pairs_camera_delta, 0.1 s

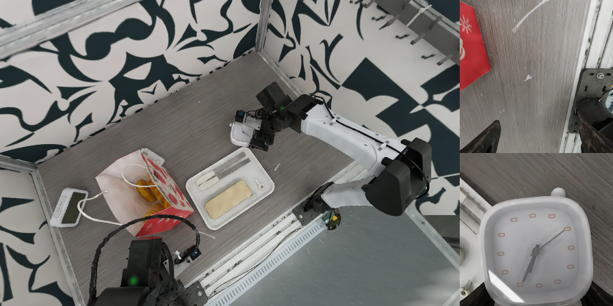R 88 -65 688, -39 20 90, 25 -92 32, 86. L -175 332 539, 0 31 95, 56 79 -26, 81. Camera 750, 0 -32 -95

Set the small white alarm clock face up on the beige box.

R: position x=-10 y=+26 z=+1 rotation rx=+0.0 ry=+0.7 rz=+2.3 grip=-10 | L: position x=+0 y=+0 z=+0 grip=+1
